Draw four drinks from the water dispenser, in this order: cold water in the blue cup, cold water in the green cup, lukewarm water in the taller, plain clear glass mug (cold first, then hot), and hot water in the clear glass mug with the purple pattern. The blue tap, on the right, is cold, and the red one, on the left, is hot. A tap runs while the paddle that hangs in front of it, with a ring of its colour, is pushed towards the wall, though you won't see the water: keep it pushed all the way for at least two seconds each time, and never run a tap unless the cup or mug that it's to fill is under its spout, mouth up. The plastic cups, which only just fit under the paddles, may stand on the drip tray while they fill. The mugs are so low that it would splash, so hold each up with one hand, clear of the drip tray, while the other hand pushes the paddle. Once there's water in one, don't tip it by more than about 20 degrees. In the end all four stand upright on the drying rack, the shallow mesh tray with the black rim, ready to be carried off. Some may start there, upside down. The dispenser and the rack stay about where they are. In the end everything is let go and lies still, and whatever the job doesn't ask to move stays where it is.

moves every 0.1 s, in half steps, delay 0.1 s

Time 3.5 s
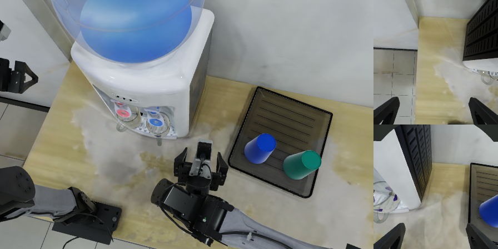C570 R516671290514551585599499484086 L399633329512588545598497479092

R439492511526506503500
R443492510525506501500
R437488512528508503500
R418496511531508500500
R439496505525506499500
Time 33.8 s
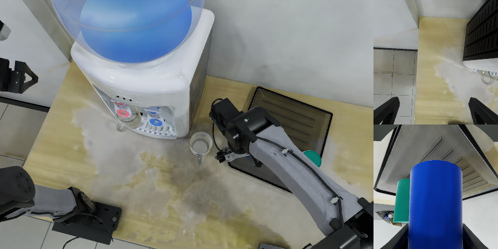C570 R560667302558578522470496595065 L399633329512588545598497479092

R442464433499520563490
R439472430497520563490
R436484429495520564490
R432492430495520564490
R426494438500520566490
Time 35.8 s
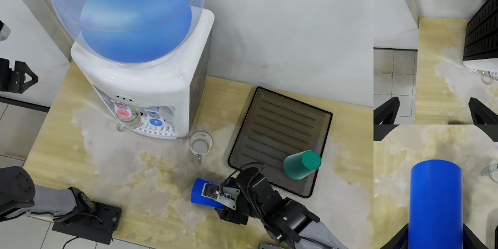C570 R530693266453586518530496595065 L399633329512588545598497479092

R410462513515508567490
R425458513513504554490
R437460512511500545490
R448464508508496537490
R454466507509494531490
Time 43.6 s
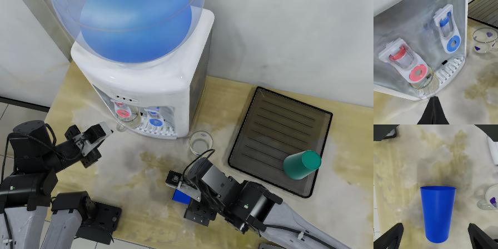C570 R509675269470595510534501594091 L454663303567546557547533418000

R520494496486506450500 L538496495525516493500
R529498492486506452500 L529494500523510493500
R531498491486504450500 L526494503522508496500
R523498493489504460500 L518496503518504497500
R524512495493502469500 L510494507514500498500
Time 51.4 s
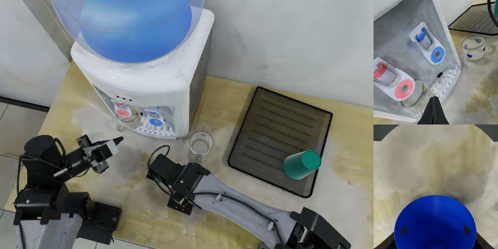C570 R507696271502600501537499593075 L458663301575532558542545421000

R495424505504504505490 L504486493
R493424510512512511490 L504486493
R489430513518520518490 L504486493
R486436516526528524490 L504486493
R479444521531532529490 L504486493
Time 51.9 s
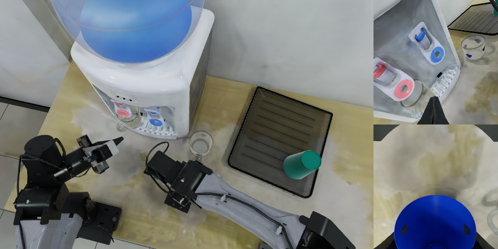C570 R506690272499600505542496591075 L458663301575532558542545421000

R471450523534534532490 L504486493
R465452529537536535490 L504486493
R460448536538538539490 L502488493
R457444539541538540490 L502494493
R456442542541538542490 L502494493
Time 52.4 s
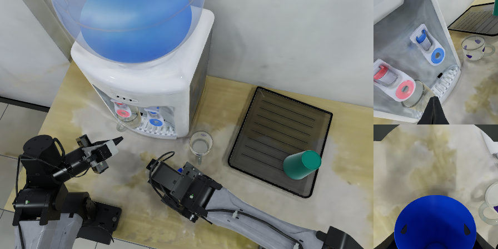C570 R504688274490597523559487580075 L458662301575532558542546421000

R456442542542538544490 L503492495
R456440542542540544490 L503492495
R456438544542540546490 L503492495
R456436544545540548490 L503492495
R458436543545540548490 L503492495
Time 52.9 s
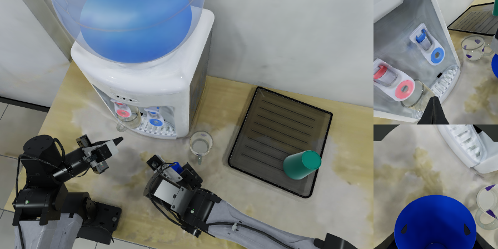C570 R499688278482588544576483563075 L458663301575532558542545421000

R460438543545540548490 L501492496
R460438543545540548490 L503492495
R464448541542540546490 L503492495
R465460539542542544490 L503492495
R471468535539540541490 L501492496
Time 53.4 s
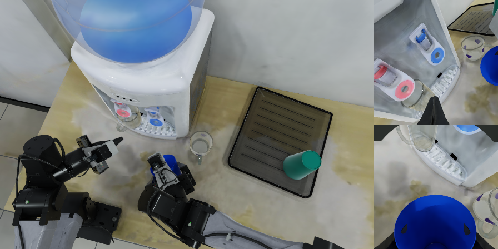C570 R493685282478571567590488543075 L458663301575532558542545421000

R473468530536538538490 L503492495
R475464536533532536490 L503492495
R475464543533528534490 L503492495
R479466535524522526490 L503492495
R482468532519514522490 L503492495
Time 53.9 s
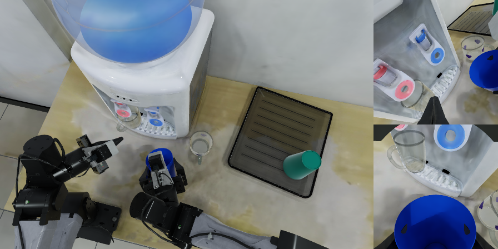C570 R488686287482554582597496524075 L458662301575532558542545421000

R482470532513510517490 L503492495
R482472532511506516490 L503492495
R480472533510504512490 L503492495
R484472532509504510490 L503492495
R485474533509502510490 L503494495
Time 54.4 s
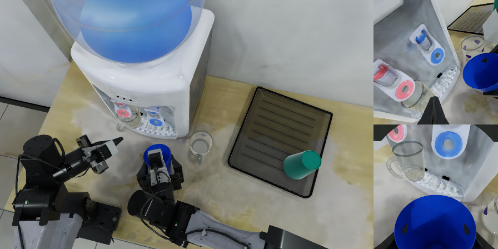C570 R486686290482550585598499521075 L458662301575532558541546421000

R482474532509502508490 L503498495
R483474530509502508490 L503498495
R484474523509500508490 L501496498
R487474518506500507490 L501496498
R487474514506500507490 L501496498
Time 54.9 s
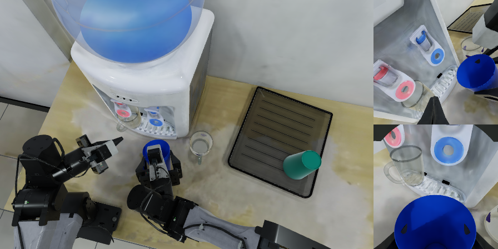C570 R485686293482549586598500520075 L458662301575532558541545421000

R487474514506500507490 L501496498
R489474513506500507490 L501496498
R489474513506500507490 L501496498
R487474514505500509490 L501496498
R487474514505500509490 L501496498
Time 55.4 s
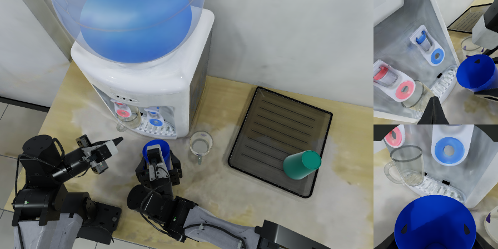C570 R485686293483549586598499520075 L458662301575532558541545421000

R487474514505500509490 L501496498
R487474514505500509490 L501496498
R487474514505500509490 L501496498
R487474514505500509490 L503496495
R489476512504500507490 L503496495
R490480507504500505490 L501498498
R492490502
R496494501
R496494499
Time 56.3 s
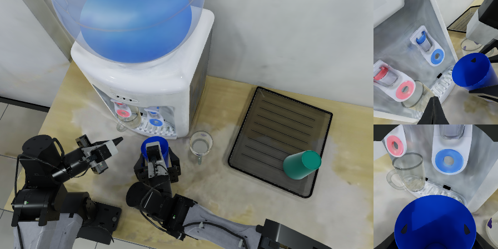C570 R484683294482547586598502520075 L458662300575532558541545421000

R496494501
R496494501
R496496501
R496496501
R496496501
R496496501
R498496499
R498496499
R499494513
R501494525
R502492535
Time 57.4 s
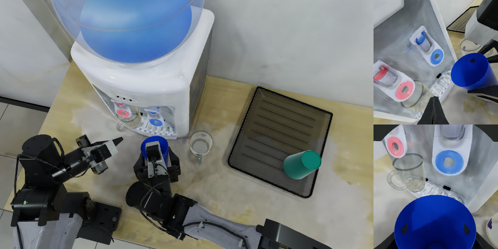C570 R484683295482547587598502520075 L458662300575533557541545421000

R503492539
R500492535
R497494534
R495490533502494499490
R495490533504494501490
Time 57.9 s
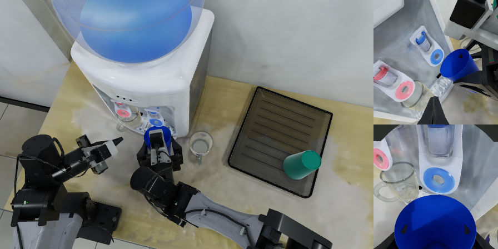C570 R486682304483546587598501518075 L458662300575533557541545421000

R496480528511494503490
R494472524518496505490
R496464522523496506490
R499466519524496506490
R505476519524498504490
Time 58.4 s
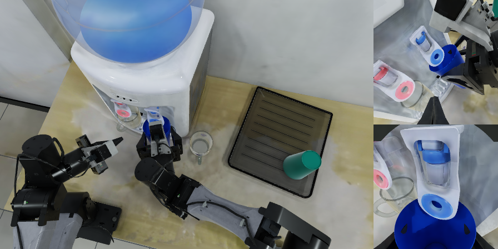C570 R485676310480537591598503520075 L458662300575533557541545421000

R508482521526500503490
R500496523526500503490
R496506524526500503490
R496512522524502504490
R497508519522502504490
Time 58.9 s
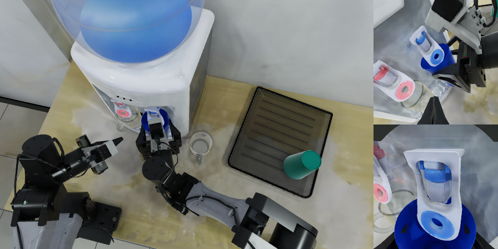C570 R484678315479524595598500521075 L458662300575533557541545421000

R500500515521502507490
R503494512517502508490
R506494507515500508490 L515504502501502502500
R508498506512500507490 L528508504
R507500502510500506490 L535512513501500504500
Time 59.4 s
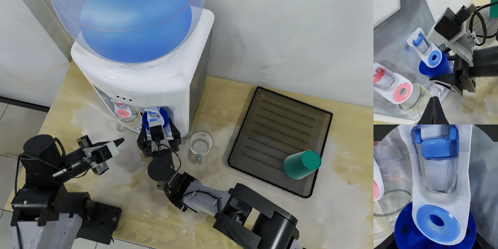C570 R484680318479516597598500521075 L460662299577533554538544419000

R504502499505500503490 L525514528501492504500
R503500497 L512520536499484504500
R503500495 L505520540499482502500
R503500495 L501516541501482502500
R503502495 L499512540502482499500
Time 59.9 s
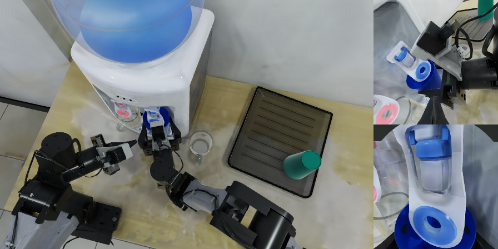C570 R484680319480513597598501520075 L468662300580535549532544416000

R503502495 L502512537502484499500
R503502495 L500508529504486499500
R503502495 L500510529504486499500
R503502495 L500510529504486499500
R503502495 L499510525502488499500
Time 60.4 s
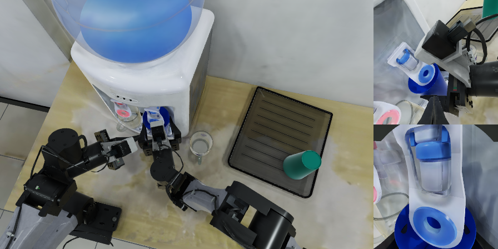C570 R484680319479512597598502520075 L470662303579535550533544417000

R503504495 L494512523502488499500
R503504497 L491510519502488499500
R501504498 L490508517504488499500
R501504498 L490510517504488499500
R501504498 L490510517502488499500
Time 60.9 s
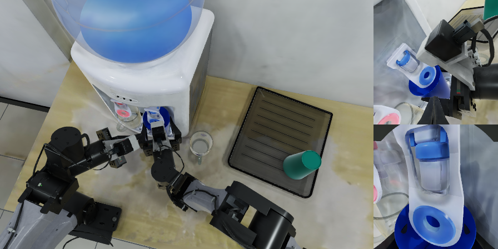C570 R484680319479512597598501521075 L470662303579536551534544417000

R501504498 L490510515502488499500
R501504498 L490512515502488499500
L490512515502488501500
L492512515502490501500
L491512513502490499500
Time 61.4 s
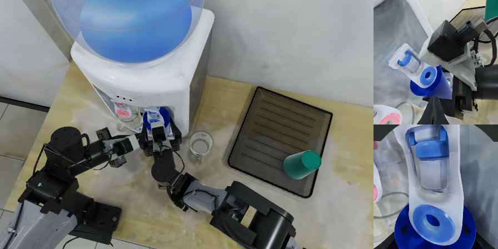C570 R484680318479512597598501521075 L470662304578536551534544417000

L491512513502490499500
L491512513502490499500
L491510513502490499500
L491510513502490499500
L491510513502490499500
L491512513502490499500
L491510513502490499500
L493510512502492499500
L493506510502492499500
L493508510502492499500
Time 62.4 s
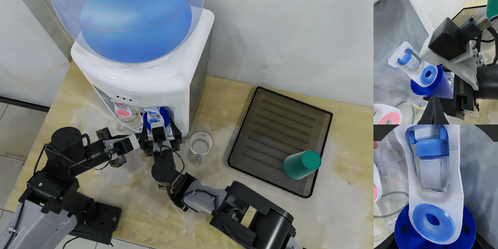C570 R484680318479512597598501521075 L470663304578535552535544417000

L493508510502492499500
L493508510502492499500
L493508510502492499500
L493508510502492499500
L493508510502492499500
L494506508502494499500
L495500505
L497496503
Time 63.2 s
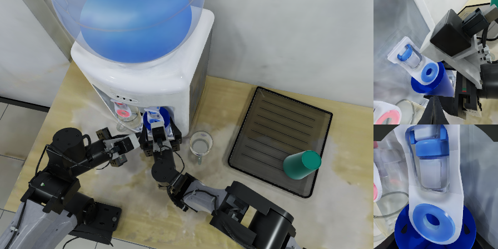C570 R484680318479512597598501521075 L469664305577535554537544418000

L499496502
hold
L509498510
L519498517
L526500526504498499500
L532496531
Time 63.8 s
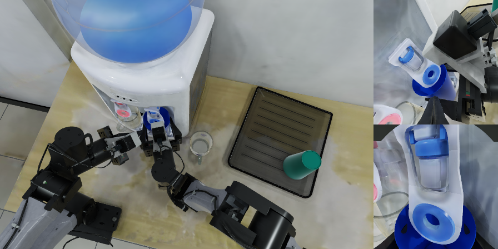C570 R484680318479512597598501521075 L472665307577536553536544418000

L531490535509496495500
L531486537511496495500
L527482536513496494500
L522482533513498494500
L516480533511498495500
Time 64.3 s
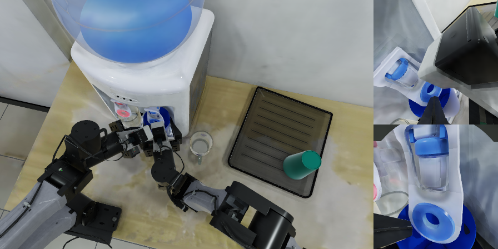C570 R485680318479512597598501521075 L477666312577535554537545419000

L513480532511498495500
L509478524511498495500
L508476523511500495500
L507476523509500495500
L509478524509500495500
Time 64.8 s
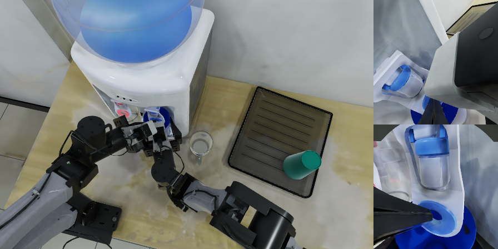C570 R485680318479512597598501521075 L479667315577533555537546420000

L508478527509498495500
L508476529509500495500
L505476526509500495500
L504474522510498497500
L500470523512496499500
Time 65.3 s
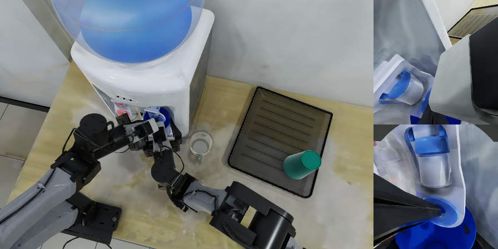C570 R485681318480513597598501520075 L481667316579532553537545419000

L498472523510494499500
L498474523510494499500
R498496501 L498474523510494499500
R498496501 L498474523510494499500
L498474523510494499500
L498474523510494499500
L498474523510494499500
L498474523510494499500
L498474523510494499500
L498474523510494499500
L498474523510494499500
L498474523510494499500
L498474523510494499500
L498474523510494499500
L498474523510494499500
L498474523510494499500
L498474523510494499500
L498474523510494499500
L498474523510494499500
L498474523510494499500
L498474523510494499500
L498474523510494499500
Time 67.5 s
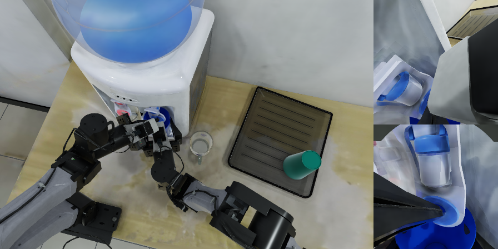C570 R485681318480513597598501520075 L481667316579532553536545418000

L498474523510494499500
L498474523510494499500
L498474523510494499500
L498474523510494499500
L498474523510494499500
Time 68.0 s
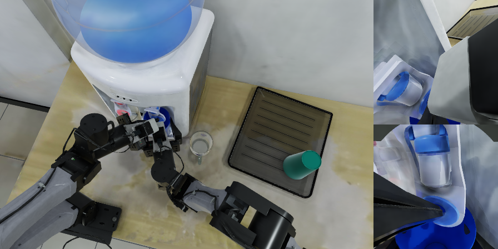C570 R485681318480513597598501520075 L481667316579532553536545418000

L498474523510494499500
L498474523510494499500
L498474523510494499500
L498474523510494499500
L498474523510494499500
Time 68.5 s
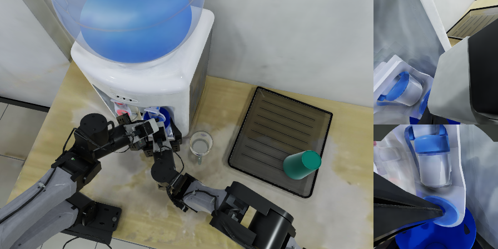C570 R485681318480513597598501520075 L481667316579532553536545418000

L498474523510494499500
L498474523510494499500
L498474523510494499500
L498474523510494499500
L498474523510494499500
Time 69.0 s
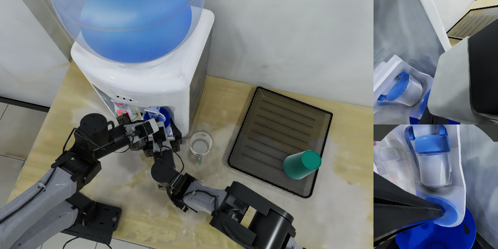C570 R485681318480513597598501520075 L481667316579532553536545418000

L498474523510494499500
L498474523510494499500
L498474523510494499500
L498474523510494499500
L491474507509494502500
L485476490505494503500
L467476466503494503500
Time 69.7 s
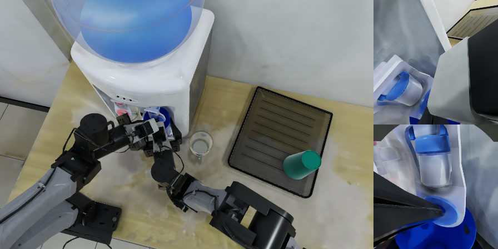C570 R485681318480513597598501520075 L481667316579531553537545419000

L452484447500494506500
L439506438492496509500
L430536435483498513500
L435554439478502517500
L453556436477508515500
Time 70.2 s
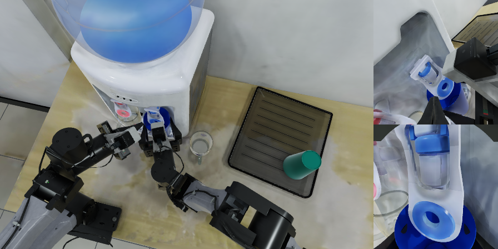C570 R485681318480513597598501520075 L468658308574525562545550426000

R501496489496500501490 L475548441480514512500
R500496477492500500490 L485542448482516509500
R498498465482500497490 L497532459485514506500
R500500456474500495490 L503522468489514505500
R500508448469500492490 L507514475492512502500
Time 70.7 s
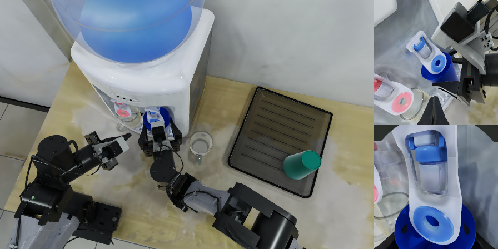C570 R484678317479516597598503520075 L463663303574533559542547422000

R501524446468500488490 L507508479494512502500
R506548448471502487490 L507506481496510501500
R509562452477502486490 L508504483496510501500
R511560449487504489490 L506504484496510501500
R511556445491504490490 L506504484496510501500
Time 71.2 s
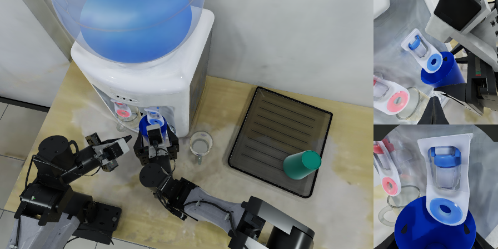C570 R482679309478527594597504522075 L463663302574533558541546421000

R512544432500504494490 L506504484496510501500
R509532423507506496490 L506504484496508501500
R522500431510510499490 L504504486496508501500
R535470446510516499490 L504504486496508501500
R553446468508522498490 L504504486497508503500
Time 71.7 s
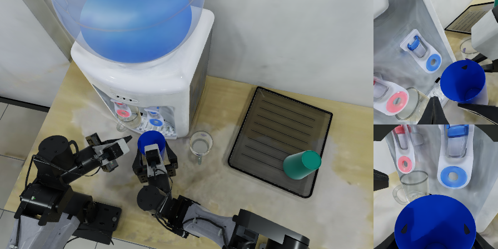C570 R482682298478525594598502522075 L463663302575533558540546421000

R563420480508526498490 L504504486496508501500
R563414482505526495490 L504504486496508501500
R553454481499520488490 L504504486496508501500
R555474482495520483490 L504504486496508501500
R558478484495522481490 L504504486496508501500
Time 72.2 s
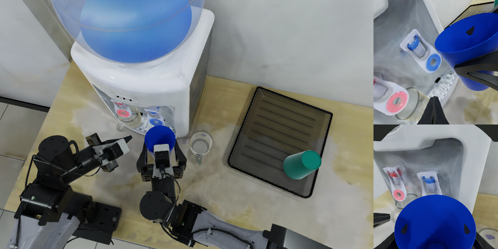C570 R490664297490518598599507509075 L463663302575534557540546421000

R567462485496524485490 L505502488498506501500
R556464486497520488490 L504498491
R565468496497522490490 L503496495
R576476505497524488490 L503494495
R588476510499526488490 L503492497
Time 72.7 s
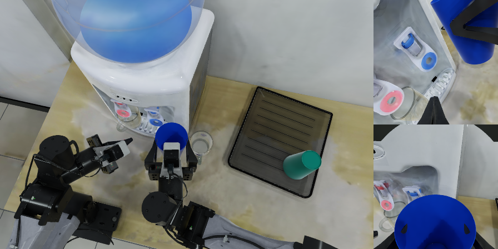C570 R498656295499518598600505500075 L464665301576535555538545419000

R579484509499524488490 L503492497
R585500513497524488490 L501492498
R588520517496522485490 L501492498
R601528525495524483490 L501492498
R584524518496520485490 L501492498
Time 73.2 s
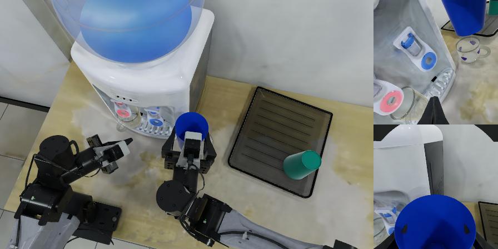C570 R511650300512517598599506487075 L464665301576535555538545419000

R578518517497518488490 L503492497
R578516519500518492490 L501492498
R591520528500520492490 L501492498
R573520523500516492490 L501492498
R565520523498512492490 L501492498
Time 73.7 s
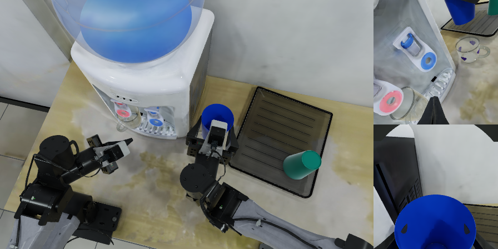C570 R529652307527516595596503472075 L464665301576535555538544419000

R563520526498510494490 L501492498
R575528531498510494490 L501492498
R561526524498508494490 L501492498
R553528525498506494490 L501492498
R552530529496504495490 L501492498
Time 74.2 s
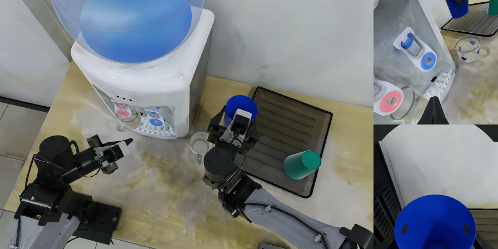C570 R541654313537514592593504463075 L464665301576535555538545419000

R563542538496506493490 L502494499
R552548531493504491490 L502494499
R544554531491502490490 L502494499
R545558533491502490490 L502494499
R556560542491504490490 L500494500
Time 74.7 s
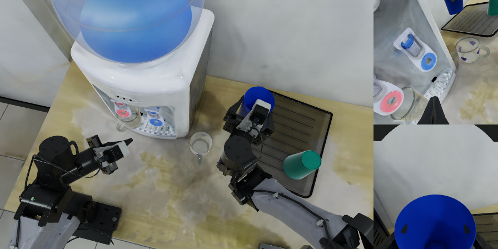C570 R554655320544511589589506455075 L464664300576535555538545419000

R547556533491504492490 L500494500
R544556531490502493490 L500494500
R545552535492502494490 L502494499
R551556542492504494490 L502494499
R561558547492506494490 L500494500
